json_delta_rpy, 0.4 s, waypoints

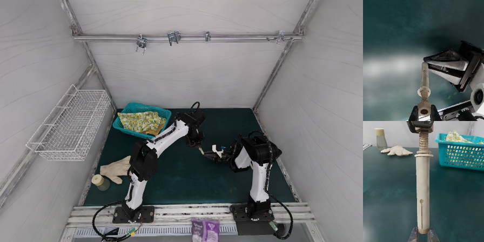R 304 -89 58, 16 98 -10, 99 -15 6, 10. L 303 -41 156, 0 -36 -93, 6 -93 36, 12. Camera -126 68 882, 65 -2 -76, -2 -100 1

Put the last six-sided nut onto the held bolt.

{"right": {"position": {"x": 0.0, "y": 0.0, "z": -0.1}, "rotation": {"roll": 0.0, "pitch": 0.0, "yaw": -0.1}, "grip": 0.00}, "left": {"position": {"x": -1.0, "y": -2.2, "z": -3.8}, "rotation": {"roll": 0.1, "pitch": 3.2, "yaw": 7.8}, "grip": 0.00}}
